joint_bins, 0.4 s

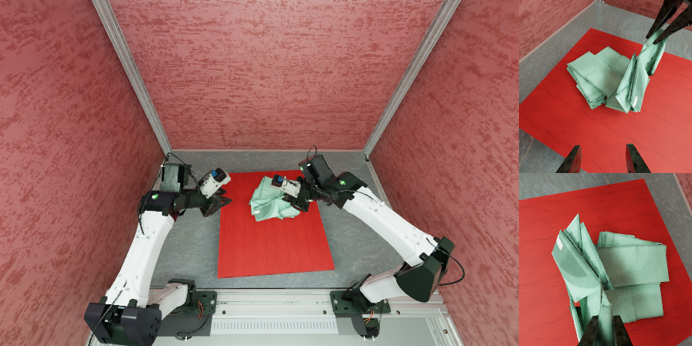R joints 38 85 86 -54 -12 -35, 285 -41 250, 33 52 -79, 94 -29 20, 12. L joints -5 65 70 -55 42 39, 267 168 281, 41 -70 -58, -86 -51 1, 40. Camera -118 62 887, 63 -1 -78, -1 -100 1

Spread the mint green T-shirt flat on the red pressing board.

100 154 158 121 106 116 0 128 128 128 128 128 128 109
